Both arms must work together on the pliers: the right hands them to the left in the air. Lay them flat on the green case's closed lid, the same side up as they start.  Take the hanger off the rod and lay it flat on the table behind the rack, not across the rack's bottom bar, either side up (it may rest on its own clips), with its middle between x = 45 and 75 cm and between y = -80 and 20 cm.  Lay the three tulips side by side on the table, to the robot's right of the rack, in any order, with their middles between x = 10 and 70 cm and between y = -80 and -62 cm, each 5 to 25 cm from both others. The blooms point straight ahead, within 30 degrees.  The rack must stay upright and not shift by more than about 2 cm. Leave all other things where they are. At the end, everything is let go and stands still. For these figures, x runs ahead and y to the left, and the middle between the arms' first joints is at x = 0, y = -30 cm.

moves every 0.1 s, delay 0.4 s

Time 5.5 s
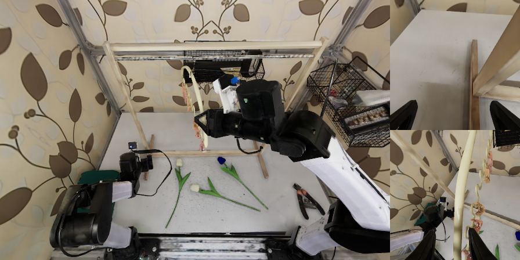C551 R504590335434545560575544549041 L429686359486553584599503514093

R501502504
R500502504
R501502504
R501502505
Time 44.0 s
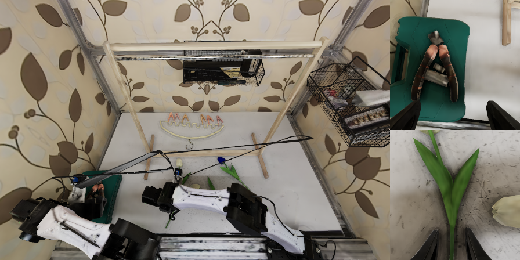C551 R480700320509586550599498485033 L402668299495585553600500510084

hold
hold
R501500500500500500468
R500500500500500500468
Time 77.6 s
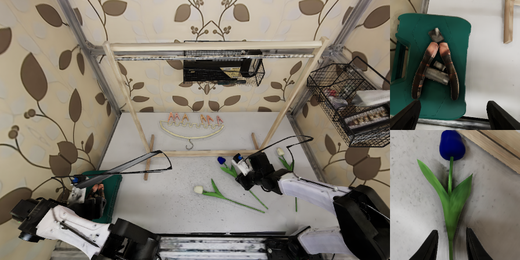C551 R551695336468585542580500560035 L402668298495586551599500510084

R503511494
R502507496
R500502499
hold
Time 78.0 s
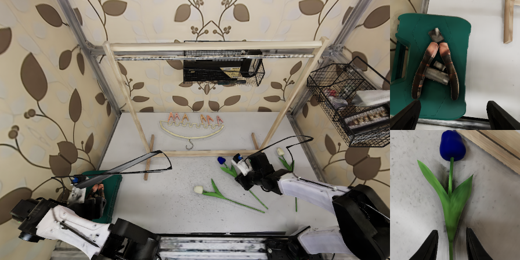C551 R551695336468585541580500560035 L402668298495586551599500510084

hold
hold
hold
R503502497500500500492
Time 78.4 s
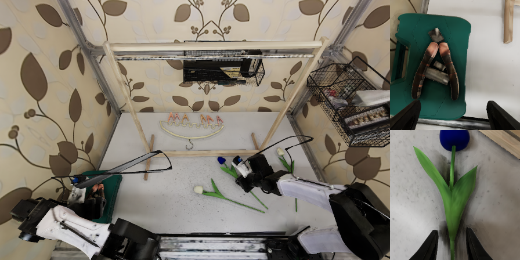C551 R552698334469586540580501561035 L402668298495586551599500510084

R506503494500500500492
R507505492500500500490
R507502494501500501493
R504498498
R503498498
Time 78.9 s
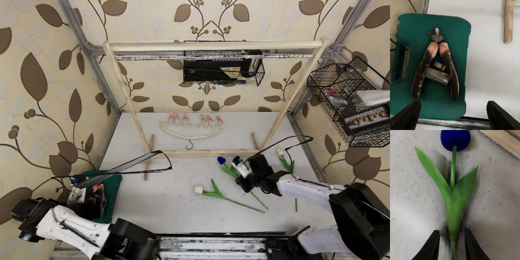C551 R552698334469586539579501561029 L402668298495586551599500510084

R503498498
R503498498
R503498498
R503498498
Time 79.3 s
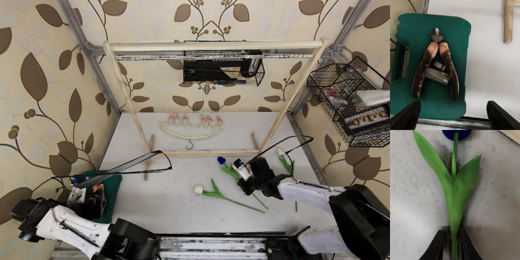C551 R553700332469586540579500561021 L402668298495586551599500510084

R503498499
R502498499
hold
hold
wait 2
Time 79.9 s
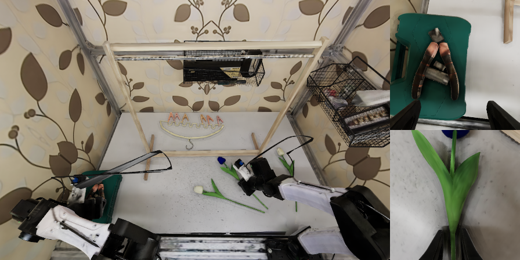C551 R553700331469586540579500561021 L402668298495586551599500510084

hold
hold
R500500501500500500480
R500500501500500500480
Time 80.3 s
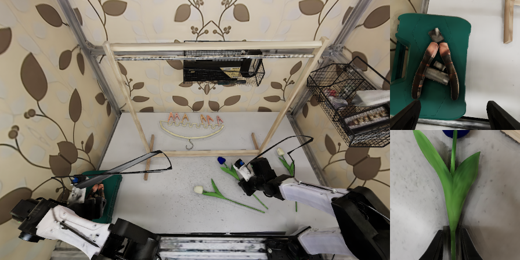C551 R553699331468586540579501561021 L402668298495586551599500510084

R500500501500500500494
hold
hold
hold
R500492500501500500497
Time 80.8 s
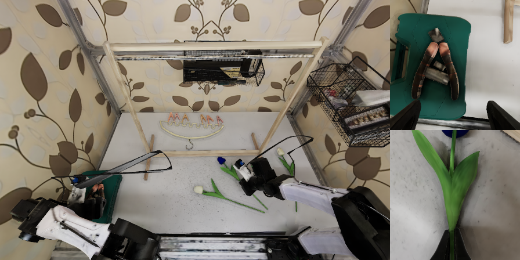C551 R554700331469586540579501561004 L402668298495586551599500510084

R502484499502500501497
R504471496503500502497
R505461496504500504497
R504464496503500503497
R503470496502500503497
R502483495
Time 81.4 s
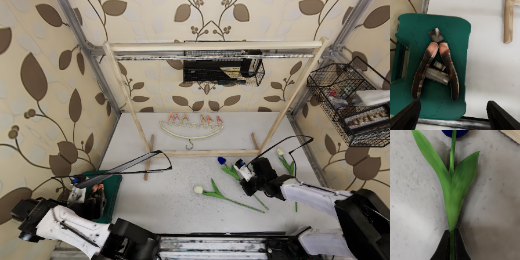C551 R554697330468586540579501561004 L402668298495586551599500510084

R502490496
R500493499
R499493502
R498493503
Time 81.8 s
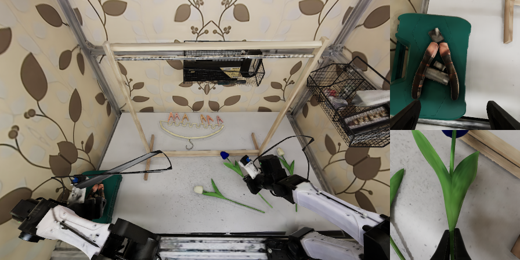C551 R555687330465582545580501561004 L402668298495586551599500510084

R498493504
R497492505
R497492505
R498493504
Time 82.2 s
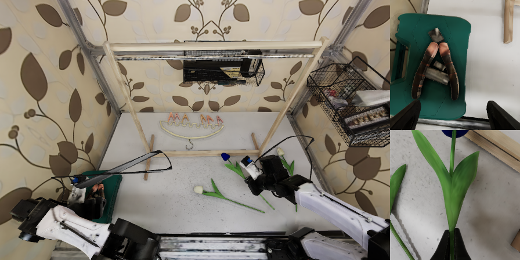C551 R556686328465584543579502561004 L402668298495586551599500510084

R498496503
R499498501
hold
hold
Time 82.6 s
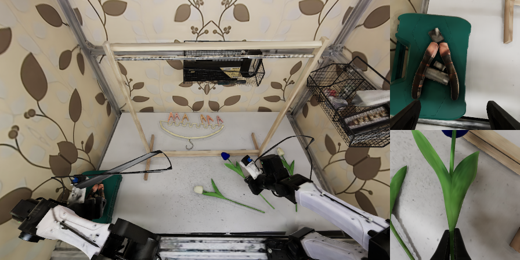C551 R556685329465583543579502561004 L402668298495586551599500510084

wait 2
R504499498500503500497
R508498496501506500497
R520496491501515500497
R531498486500523500497
R543503479498532499497
R551506476496538499497
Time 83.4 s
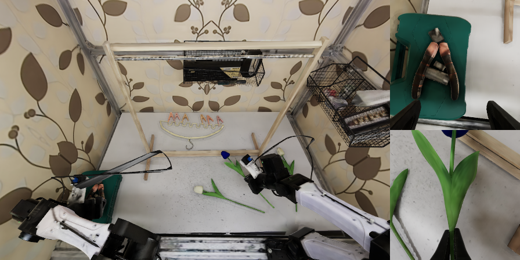C551 R556684329465582545580501561004 L402668298495586551599500510084

R553507476495540498497
R554508476495540498497
R553511479494535498497
R552513481494531497497
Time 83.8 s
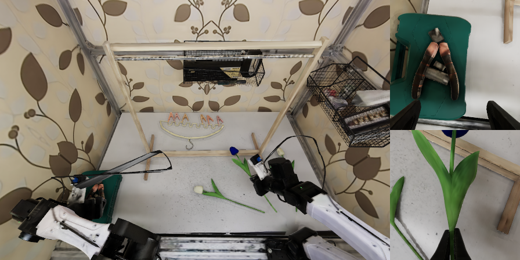C551 R562678326471578555589501545004 L402668298495586551599500510084

R553514486494525497497
R551514489494519497497
R549514493495512497497
R541514495495505498497
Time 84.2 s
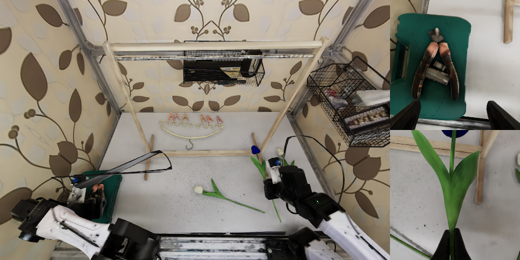C551 R575675322489577563599503513004 L402668298495586551599500510084

R536514498495498498497
R533513501496495499497
R535512506497493499497
R538507511499491499497
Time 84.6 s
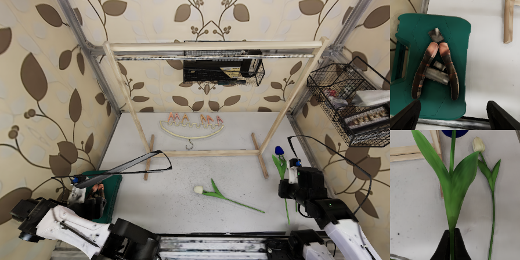C551 R593675320506577563599502488004 L402668298495586551599500510084

R545503519501491499497
R552499526503490498497
R549503535503491497497
R545507540503491497497
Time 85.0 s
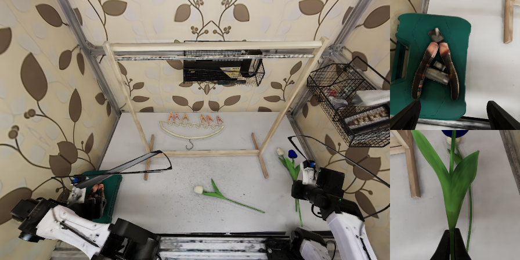C551 R605678319509581558598502483004 L402668298495586551599500510084

R532512546503492496497
R525516549502494497497
R517521545500497497497
R512524541499498497497
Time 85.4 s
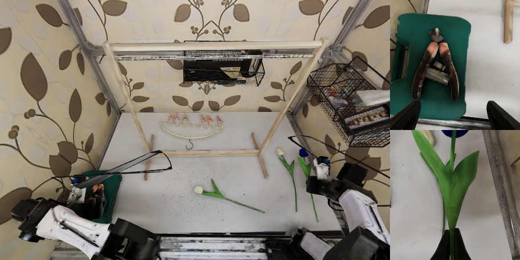C551 R624682325505584554599504485004 L402668298495586551599500510084

R509526528498500497497
R508528518497502498497
R506526510497503499497
R504524508497502499497
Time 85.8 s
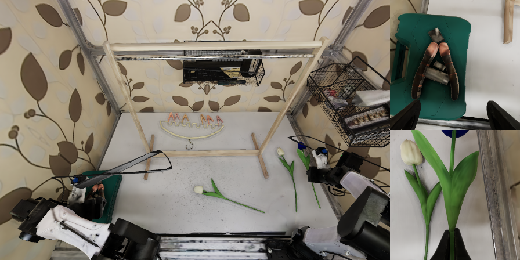C551 R631687339502584554600503491004 L402668298495586551599500510084

R503518506498502499497
R502513504
R501509503
R500508501
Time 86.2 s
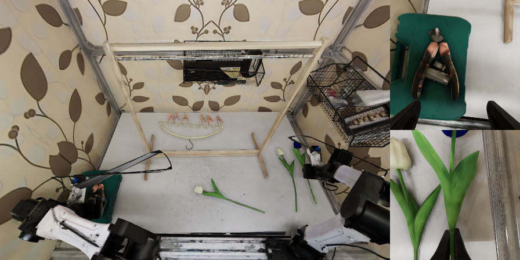C551 R633694344503586552600501492004 L402668298495586551599500510084

R499509500
R499509499497502501497
R498510499497502501497
R498508499
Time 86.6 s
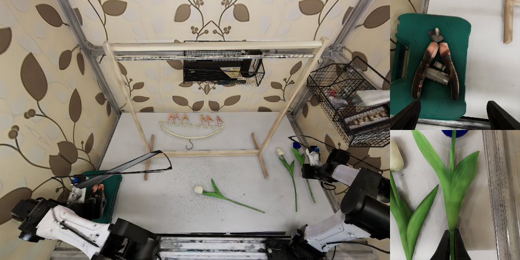C551 R634697346504586551600500492004 L402668298495586551599500510084

R499504499
hold
hold
hold
